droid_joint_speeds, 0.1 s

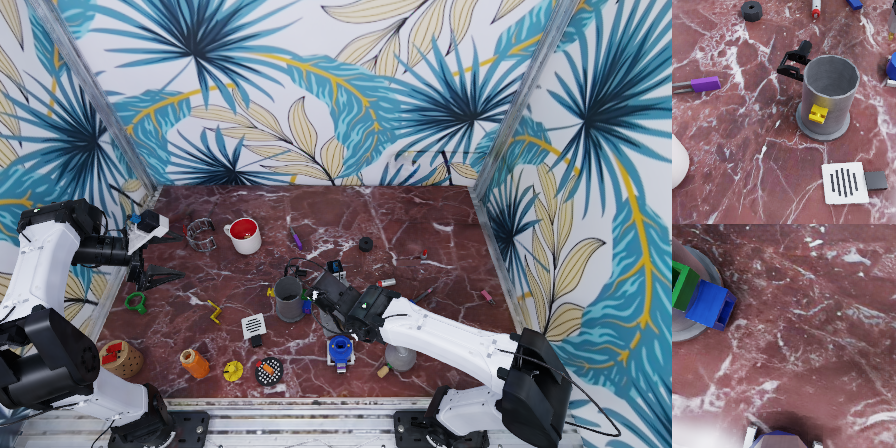R joints 55 77 56 -45 18 36, 219 -82 138, 46 15 -88, 26 -96 -2, 26. L joints 22 89 84 -90 58 96, 289 263 265, 25 -81 -54, -95 -30 1, 94. Camera -109 -65 883, 62 -1 -78, 0 -100 1

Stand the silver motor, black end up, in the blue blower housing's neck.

[0.55, 0.09, 0.04, -0.29, 0.21, 0.74, 0.87, 0.00, 0.00, 0.00, 0.00, 0.00, 0.00, 0.00]
